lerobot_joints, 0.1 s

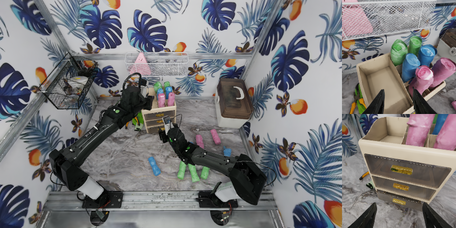R joints 49 81 45 19 23 5, 337 -24 208, 87 40 -29, 42 -91 2, 67. L joints -34 93 93 -24 -12 -8, 436 59 343, 86 -31 -40, -33 -94 3, 42. Camera -116 -58 886, 62 0 -78, 0 -100 0
{"right_j1.pos": 48.9, "right_j2.pos": 81.2, "right_j3.pos": 45.3, "right_j4.pos": 18.6, "right_j5.pos": 23.5, "right_j6.pos": 5.2, "right_grip.pos": 71, "left_j1.pos": -33.7, "left_j2.pos": 92.9, "left_j3.pos": 93.3, "left_j4.pos": -23.6, "left_j5.pos": -12.3, "left_j6.pos": -7.9, "left_grip.pos": 45}

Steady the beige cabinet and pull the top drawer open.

{"right_j1.pos": 53.9, "right_j2.pos": 89.1, "right_j3.pos": 54.7, "right_j4.pos": 15.0, "right_j5.pos": 40.2, "right_j6.pos": 12.2, "right_grip.pos": 72, "left_j1.pos": -32.1, "left_j2.pos": 97.8, "left_j3.pos": 102.9, "left_j4.pos": -35.3, "left_j5.pos": -21.1, "left_j6.pos": -14.5, "left_grip.pos": 46}
